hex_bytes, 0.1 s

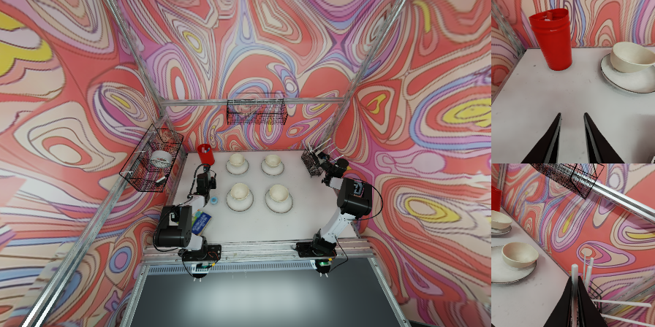R 428 655 635, -52 -5 85, 73 -53 42, 7. L -239 777 527, -6 50 86, 100 3 5, 30. Camera 882, 0 76 64, 100 0 0

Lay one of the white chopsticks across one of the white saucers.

8E98408328147EF7DEFFF84E80D7ED7FF7F47FDAC0
